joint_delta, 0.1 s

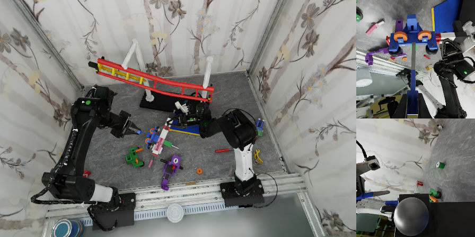R joints 24 117 50 62 -66 66, 332 10 134, 1 100 -5, 33 -5 -94, 19. L joints -13 86 92 -87 39 -66, 237 147 267, -3 -62 -78, 76 -52 39, 14. Camera -129 -4 961, 50 -3 -86, -10 -99 -2

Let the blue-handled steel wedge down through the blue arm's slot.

R500500500500500500485 L494509479504538473486
